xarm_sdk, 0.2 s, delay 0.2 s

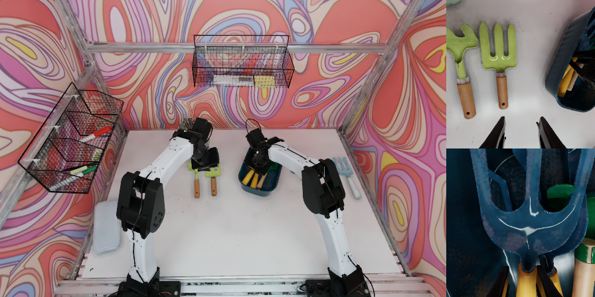R 474 -71 36, 28 13 -95, -51 -82 -26, 28. L 411 104 143, 23 -33 -92, 3 -94 34, 36. Camera -123 67 899, 64 -1 -77, -1 -100 0
right.set_servo_cartesian([474.4, -70.9, 35.5, -164.5, -9.3, -34.4])
right.set_gripper_position(249)
left.set_servo_cartesian([410.8, 104.1, 143.1, 159.6, -11.8, 5.9])
left.set_gripper_position(319)

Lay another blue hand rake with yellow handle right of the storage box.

right.set_servo_cartesian([471.6, -72.3, 35.8, -164.8, -8.9, -34.5])
right.set_gripper_position(241)
left.set_servo_cartesian([410.9, 104.0, 140.0, 160.1, -11.6, 5.9])
left.set_gripper_position(320)
